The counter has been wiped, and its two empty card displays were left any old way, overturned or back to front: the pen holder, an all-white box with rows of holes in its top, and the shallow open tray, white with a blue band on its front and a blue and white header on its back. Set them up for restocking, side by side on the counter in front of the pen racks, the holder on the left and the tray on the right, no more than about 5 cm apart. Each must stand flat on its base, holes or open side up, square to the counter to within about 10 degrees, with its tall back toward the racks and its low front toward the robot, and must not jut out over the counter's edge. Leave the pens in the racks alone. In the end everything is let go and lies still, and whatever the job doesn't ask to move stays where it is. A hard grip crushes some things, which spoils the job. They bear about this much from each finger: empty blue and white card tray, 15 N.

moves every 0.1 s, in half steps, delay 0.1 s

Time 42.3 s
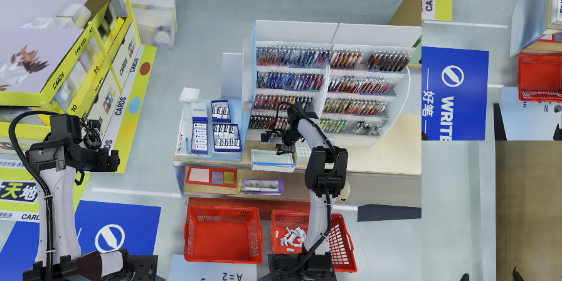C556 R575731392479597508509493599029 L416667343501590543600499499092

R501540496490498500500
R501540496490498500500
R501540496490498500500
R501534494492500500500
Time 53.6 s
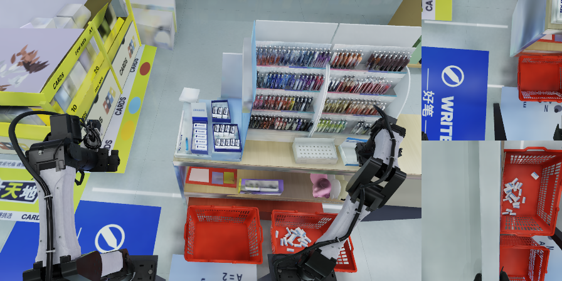C556 R658725372518598502498502400011 L416667343501590543600499499092

R514544518490508492500
R501540514491504494500
R498536513491504494500
R496534509491504494500
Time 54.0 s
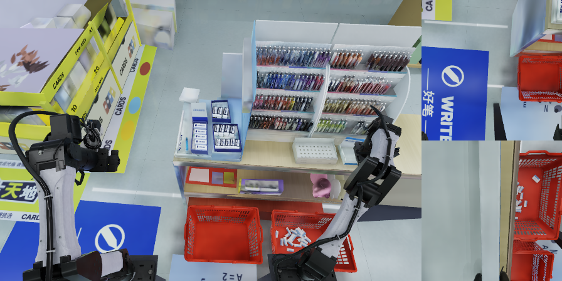C556 R659729376519598501496501400011 L416667343501590543600499499092

R498532509493504495500
R497532507493502495500
R498534509493502495500
R498532509493502495500
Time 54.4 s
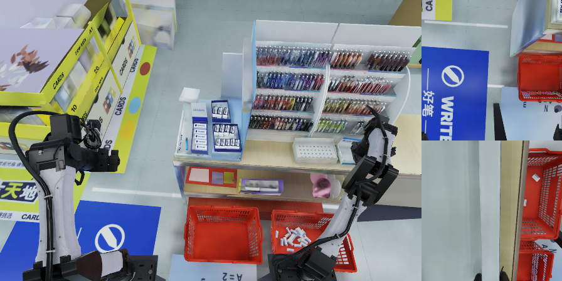C556 R658731377519598500497500400011 L416667343501590543600499499092

R500530508493502495500
R503524504493504495500
R504522501493504495500
R504520499493504495500
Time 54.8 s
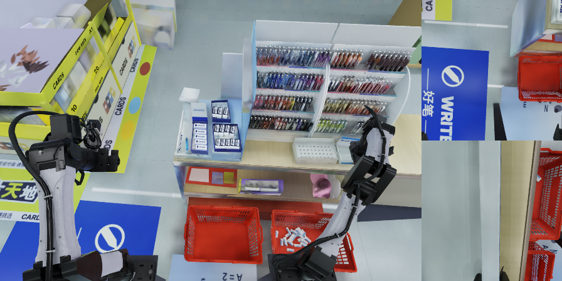C556 R657732379519598500498501400011 L416667343501590543600499499092

R502522498493504495500
R501520496493504495500
R501512496495502497500
R501506496
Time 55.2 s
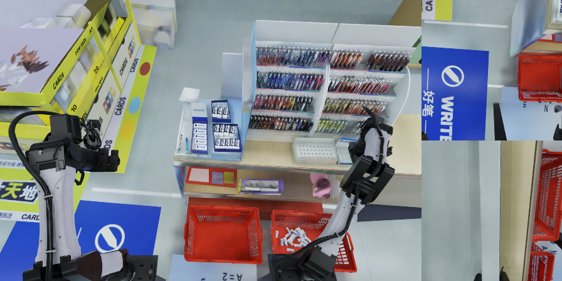C556 R657734379520598498496499400011 L416667343501590543600499499091

R501504496
R499504496
R500506498
R500504498
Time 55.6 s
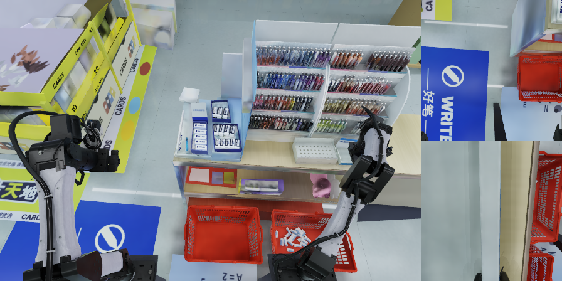C556 R658734378521598497496498400011 L416667343501590543600499499091

R500506498
R498506498
R498504498
hold
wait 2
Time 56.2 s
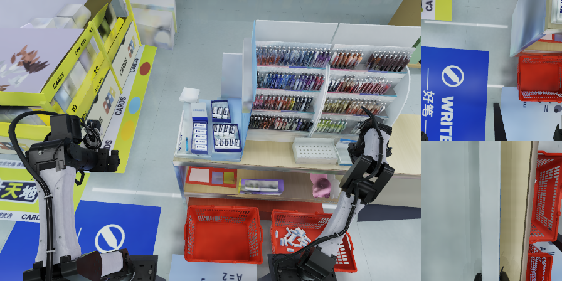C556 R658735378521598496496497400011 L416667343501590543600499499092

R500506502
R500512502
R500518500
R498514498
R498508498
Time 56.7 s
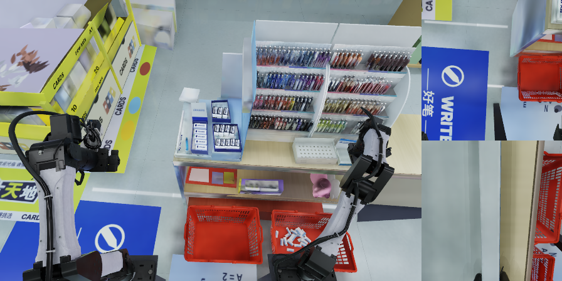C556 R658736379522598497496498400011 L416667343501590543600499499092

R497508496
R497508496
R497508496
R497508496
R497508496
R497508496
R497508496
R497506496
R498506498
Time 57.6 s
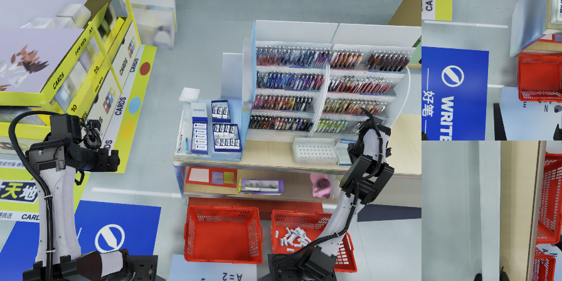C556 R658736379522598497496498400011 L416667343501590543600499499091

R498504498
R498504498
R498504498
R498504498
R498504500
R498504498
R500504500
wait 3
R500502500500500500523
R500502500500500500523
R499502504504500499512
R500502508
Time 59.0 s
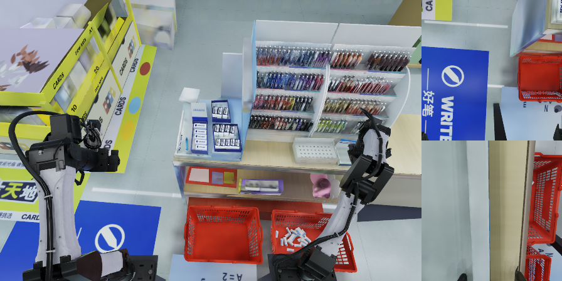C556 R658736377522597495495496400032 L416667343501590543600499499091

R497502507
R497502505
R497470507508500500520
R497440507513500502520
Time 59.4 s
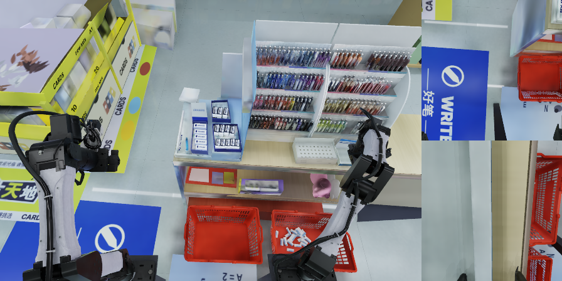C556 R658736377523597495495496400037 L416667343501590543600499499091

R507408493521500502525
R516374480531500500516
R521344455540500498519
R532350467539500490512
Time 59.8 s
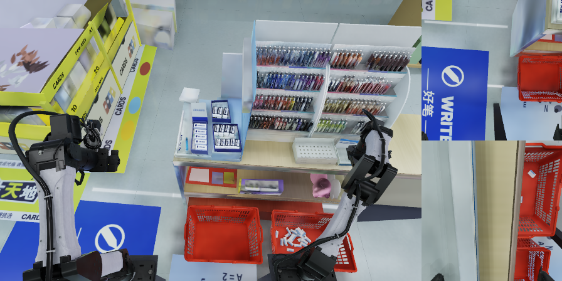C556 R656734374517599499496499400070 L416667343501590543600499499091

R533340452541500490506
R519354433540498488513
R504356411545496489513
R507372435536496487507
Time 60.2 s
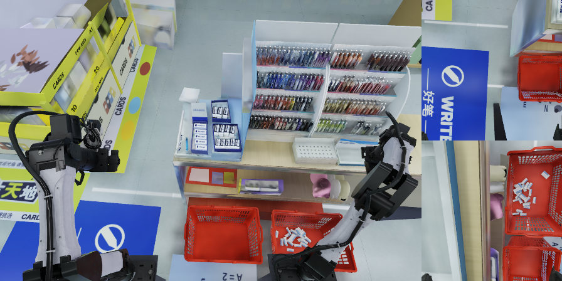C556 R660720364517598514493515401087 L416667343501590543600499499091

R507396472526496487500
R504430499516494489500
R497450505513494491500
R499446504512496489500
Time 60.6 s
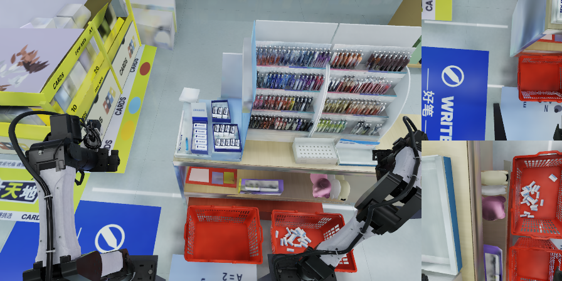C556 R662712357519596522493524403091 L416667343501590543600499499091

R501446504512498489500
R503444504512500489500
R503452504508500490500
R502472502505500495500
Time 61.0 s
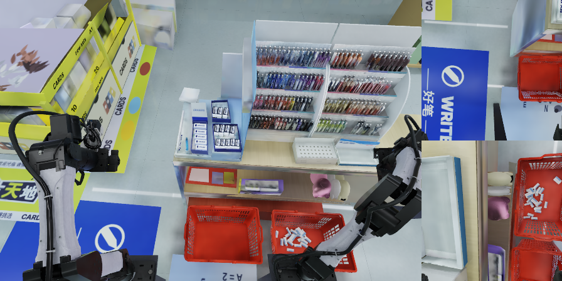C556 R661708357522594526495527404091 L416667343501590543600499499091

R502490502
R502496502
R502496502
R502496502
R502496502
R502498502
R502498502
R502498502
R502498502
hold
